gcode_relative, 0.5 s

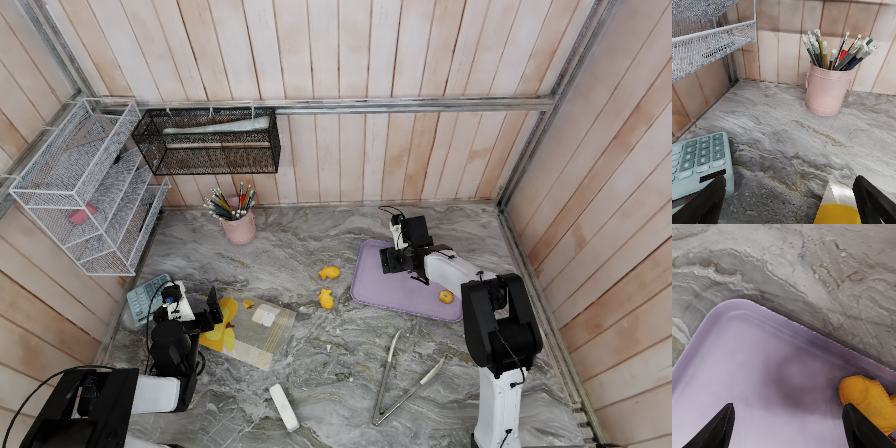R 512 -194 47, 58 15 -80, 21 -98 -3, 77. L 370 328 115, 97 15 -19, 16 -99 5, 93. Camera -61 -26 894, 64 0 -77, -2 -100 -2

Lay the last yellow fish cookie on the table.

T1 G91 G1 X4.7 Y-27.4 Z0.5 A0.6 B0.2 C-10.6 S77.8
